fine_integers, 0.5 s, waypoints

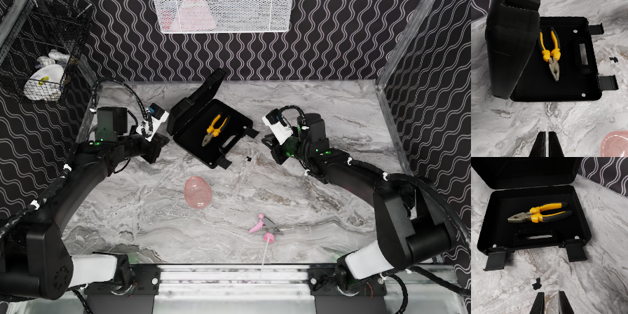R 380 -100 136, 59 62 -51, 72 -69 -1, 11. L 359 200 168, 58 -47 -66, -62 -78 1, 4. Camera -102 -22 852, 51 2 -86, 0 -100 -2
37984,-9956,13591,-22393,-9497,-12657,1147,35852,20045,16785,24874,-8571,11152,381

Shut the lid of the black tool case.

37969,-9960,13583,-22411,-9480,-12637,1062,43946,25814,19926,24746,-8288,11638,332
